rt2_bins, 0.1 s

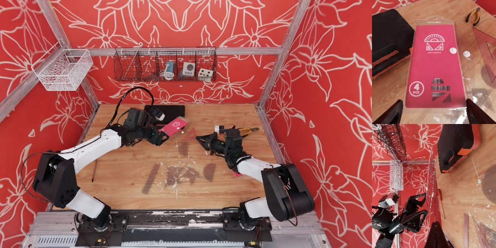R 316 -111 174, 56 80 -20, -10 -18 -98, 1. L 343 71 174, 48 -56 -68, -66 -74 14, 80. Camera -197 -51 848, 67 0 -74, -1 -100 0

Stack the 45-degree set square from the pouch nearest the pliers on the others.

0 119 125 118 117 129 149 255 128 128 129 126 127 128 149
